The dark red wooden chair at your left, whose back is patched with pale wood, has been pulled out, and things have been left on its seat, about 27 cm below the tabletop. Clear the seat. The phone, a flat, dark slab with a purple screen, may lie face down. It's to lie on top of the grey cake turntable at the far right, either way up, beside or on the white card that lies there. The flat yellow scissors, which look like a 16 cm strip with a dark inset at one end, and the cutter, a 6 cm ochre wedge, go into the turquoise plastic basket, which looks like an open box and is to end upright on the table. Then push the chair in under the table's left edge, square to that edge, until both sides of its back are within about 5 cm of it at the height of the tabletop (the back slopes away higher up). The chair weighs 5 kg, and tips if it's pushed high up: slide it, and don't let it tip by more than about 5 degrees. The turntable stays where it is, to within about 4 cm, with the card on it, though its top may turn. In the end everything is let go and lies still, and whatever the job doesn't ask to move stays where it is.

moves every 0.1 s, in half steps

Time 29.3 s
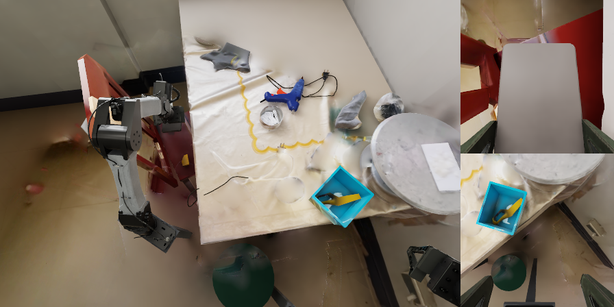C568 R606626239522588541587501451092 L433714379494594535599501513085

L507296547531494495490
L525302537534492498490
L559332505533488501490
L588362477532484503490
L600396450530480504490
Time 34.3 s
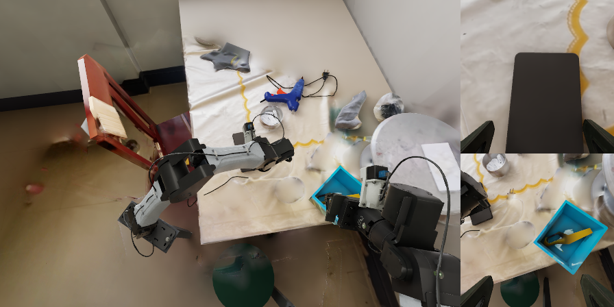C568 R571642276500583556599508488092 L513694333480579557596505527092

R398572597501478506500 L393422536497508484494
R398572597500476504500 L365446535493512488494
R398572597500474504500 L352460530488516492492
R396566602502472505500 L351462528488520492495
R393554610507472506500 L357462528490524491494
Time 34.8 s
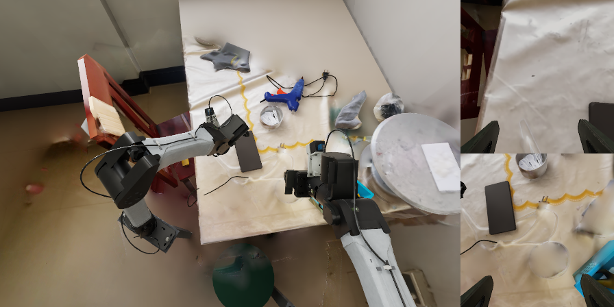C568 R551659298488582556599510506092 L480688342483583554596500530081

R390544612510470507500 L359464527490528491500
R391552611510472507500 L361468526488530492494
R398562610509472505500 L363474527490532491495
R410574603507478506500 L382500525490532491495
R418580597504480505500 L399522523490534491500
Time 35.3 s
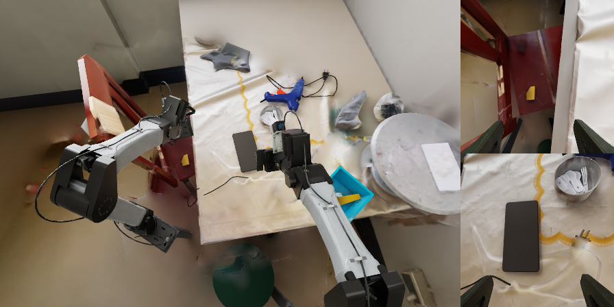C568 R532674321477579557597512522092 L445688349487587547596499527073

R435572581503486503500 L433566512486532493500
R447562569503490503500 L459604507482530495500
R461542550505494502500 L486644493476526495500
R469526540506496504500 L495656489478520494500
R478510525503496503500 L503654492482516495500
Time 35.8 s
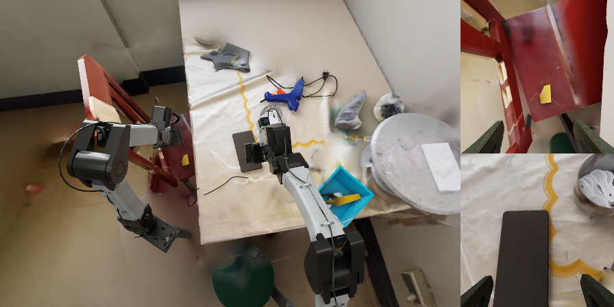C568 R525686332475579556596512526092 L434715350491592537598502519072

R483500516 L506654493486510493500
R485498511 L518648496490508493500
R485500506 L525642498492506492500
R485502505 L534616507499508492500
R485502505 L539590524505506491500
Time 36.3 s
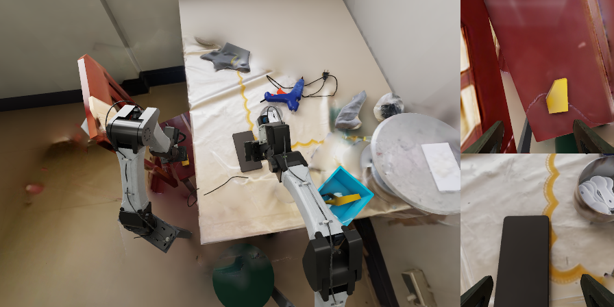C568 R524686333474578557596512526092 L434749345491596528598504517072

R487504501 L544554535509506492500
R491504500 L540534537509506492500
R496504500 L530510535509504492500
L526496534510504493500
L522490530508502492500
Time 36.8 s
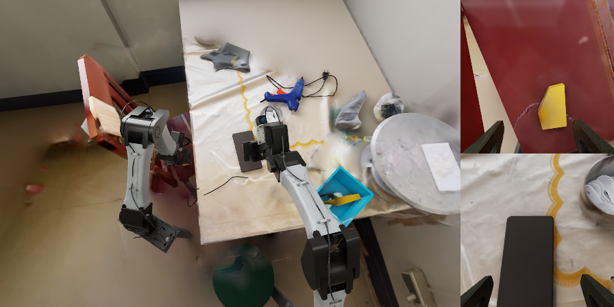C568 R523686333473578557595513527092 L437757346492595529599503516072

L522488530508504492500
L522488530508504494500
L522488530508504494500
L520488526506504493500
L514490518504502494500
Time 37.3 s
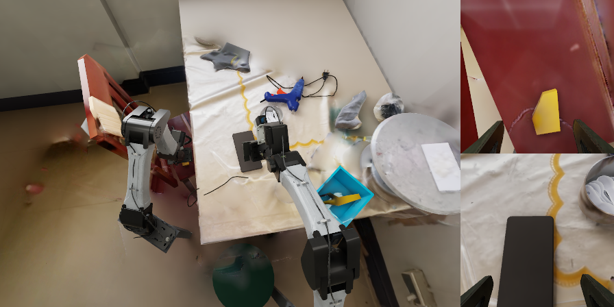C568 R523686333473578557595513527092 L438757348494595531599501516072

L509492511
L505494507
L502494505
L502494505
L502494505
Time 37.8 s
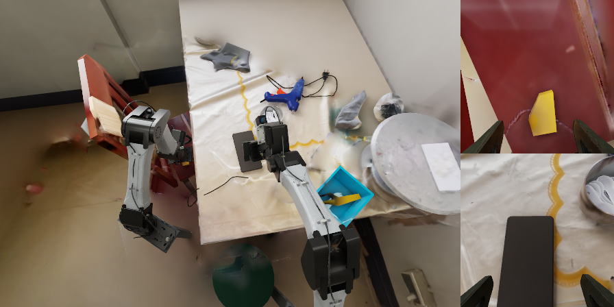C568 R523686333473578557595513527092 L439757349495595531599500515072

L501494506
L500494504
L500494504
L499494503
L499494503
L500494504
L499496503
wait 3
R488516497500506500500 L505516487500508500491
R475534493500512500500 L509530472500514500491
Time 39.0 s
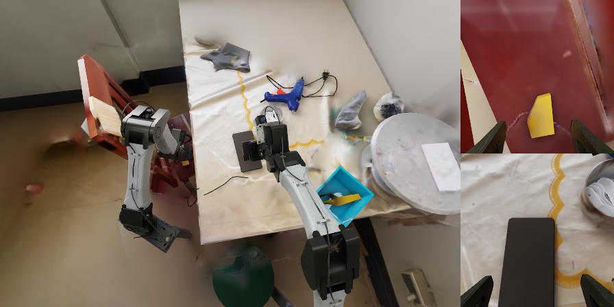C568 R521685334472576558595513528092 L440755351496594535599499515065

R475554487500514500500 L509546466498516501493
R486580478492514497500 L505568446488514503500
R506584480489514496500 L498578442485510505500
R519572488491512495500 L499570452486508504500
R521550489492510497500 L500550470490506502500
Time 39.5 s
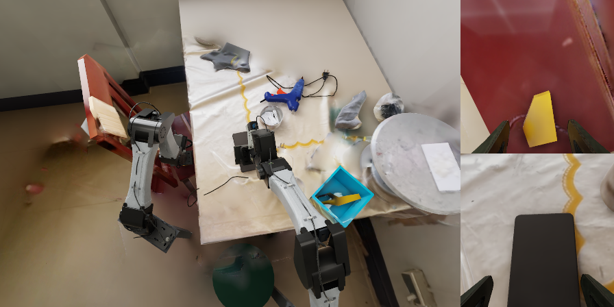C568 R516694333473576560596514525092 L441762348497594535599500510061

R519534489494508496500 L500534480495506502500
R518526490494508496500 L501528482495504502500
R518524490494508496500 L499528478494504501500
R518524490494508496500 L499528477494504501500
R517524488494506496500 L500530474492504501500
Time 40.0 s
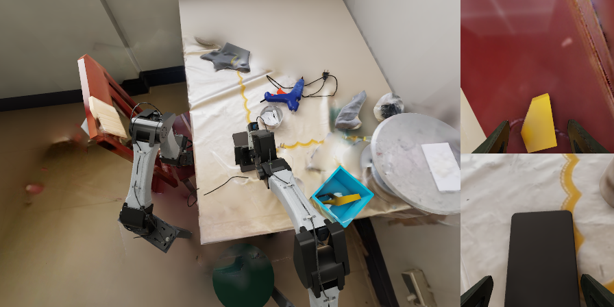C568 R516695333474576559596514524092 L441764347497594534600500509061

R515522489495506498500 L499524477494504501500
R510514493 L500512489
R508504499 L501504497
R505498502
hold
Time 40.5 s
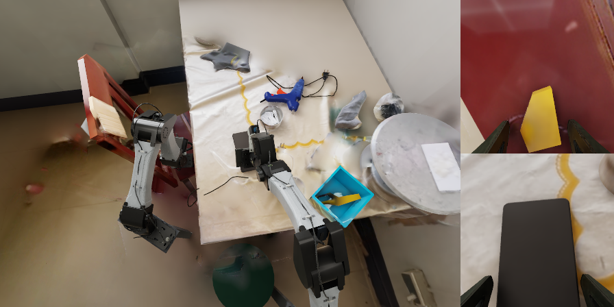C568 R517698331476578558597514521092 L441766345498594533600500508061

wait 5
R498496501
R498496501
R498496501
R488496499 L499500498498500501460
R480496498 L499500498498500501460
R479496496501500497500 L499500498500500500462
R472498497 L500500500500500500464
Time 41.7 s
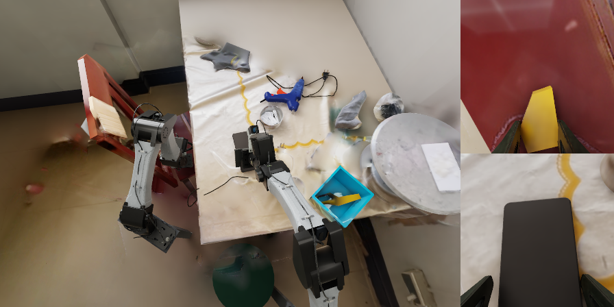C568 R517698331477578558597513521092 L441766345498594533600500508038

R472500497502498490500 L499500498498500501464
R478504499505500487500 L500500500500500500464
R480506500505498482500
R485510500506496478500
R490510502504496483500
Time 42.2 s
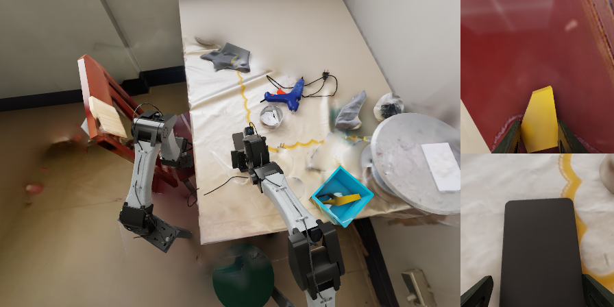C568 R515699331485578561598504519092 L441766345498594533600500508038

R495508502501496488500
R493506503501496493460
R491504504500496496460
R490504502501494497460
R488504503501494497460
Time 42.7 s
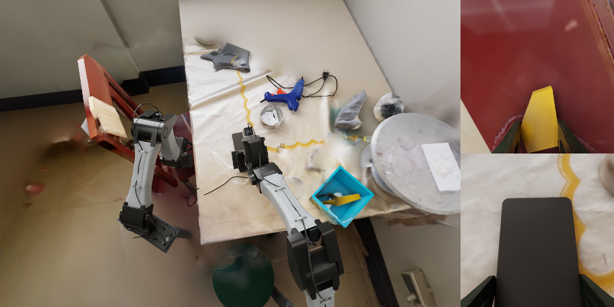C568 R516699331487578561598501519085 L441766345498594533600500508038

R488504503501494497460
R488504503501494497490
R490504502
R492504501
R494504501
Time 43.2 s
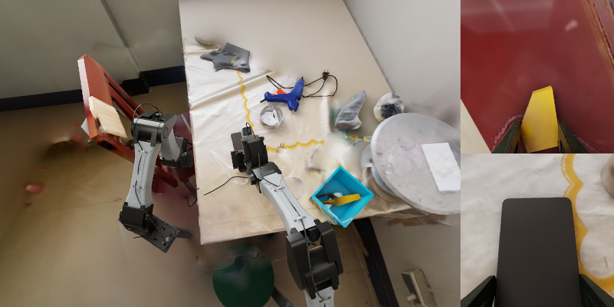C568 R515699331487578561598500522085 L441766345498594533600500508038

R494504501
R496506500
R496504500
R497506499
R497504499
R497504499
R497504499
R497504499
R499504498
R499504498
R499504498
R499478498 L500474500
R499450498 L500448500
